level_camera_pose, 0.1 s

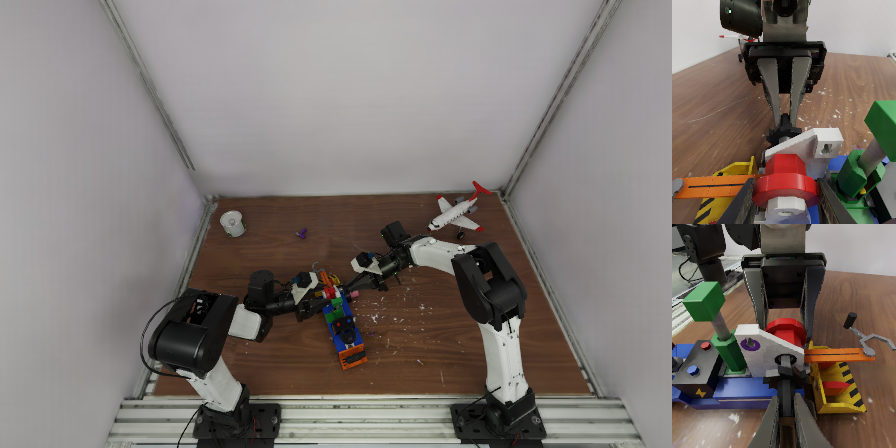R 14 797 427, -88 35 -31, -33 1 94, 13. L -61 793 401, 92 24 32, 33 0 -94, 43. Camera 879, -3 77 64, 100 4 0
R503699357412535469467501594013 L485698350592524532533500406043

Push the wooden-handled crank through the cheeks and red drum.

R502699357412535469467500594000 L485698350592524532533500406033
